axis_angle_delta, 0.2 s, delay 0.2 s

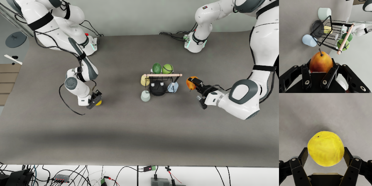R 533 -358 33, -2 0 -100, 72 -70 -1, 79. L 464 353 221, -72 -46 -52, -23 -55 80, 75. Camera 797 35 936, -34 -4 -94, 0 100 -4

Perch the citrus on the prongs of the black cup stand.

right position: 0.8 0.3 0.0; rotation: 0.05 -0.58 -0.82 1.5; gripper: 2.3
left position: 2.3 -4.1 4.2; rotation: -0.64 -0.41 -0.64 45.3; gripper: 3.5
